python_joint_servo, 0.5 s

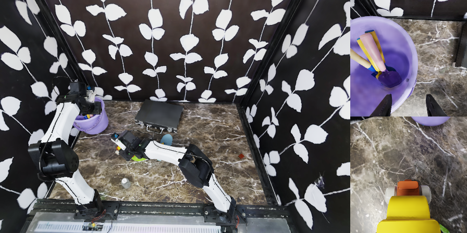R joints 62 127 101 -21 0 -1, 276 218 98, 32 61 -73, 88 -47 0, 32. L joints 10 103 101 -53 1 7, 457 390 221, 56 8 -83, 8 -100 -5, 47. Camera -124 -55 875, 64 0 -77, 2 -100 2
right.servo_j([1.089, 2.210, 1.766, -0.368, 0.003, -0.009])
right.gripper.move(0.032)
left.servo_j([0.175, 1.797, 1.755, -0.928, 0.016, 0.124])
left.gripper.move(0.047)

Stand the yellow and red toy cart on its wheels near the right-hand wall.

right.servo_j([0.899, 1.661, 1.126, -0.218, 0.001, -0.019])
right.gripper.move(0.000)
left.servo_j([-0.158, 1.836, 1.698, -1.159, 0.033, 0.358])
left.gripper.move(0.048)
